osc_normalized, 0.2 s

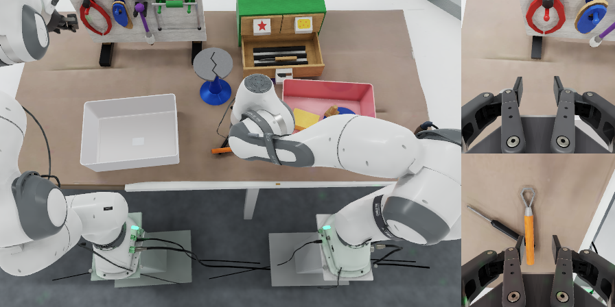R 262 -21 80, -5 15 -99, -98 -17 2, 40. L 527 482 343, 49 4 -87, 8 -100 0, 44. Camera -192 -12 1110, 38 1 -92, 0 -100 -1

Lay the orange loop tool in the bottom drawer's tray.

[0.021, 0.001, -0.083, 0.000, 0.000, 0.000, 0.08, 0.000, 0.000, 0.000, 0.000, 0.000, 0.000, 0.01]
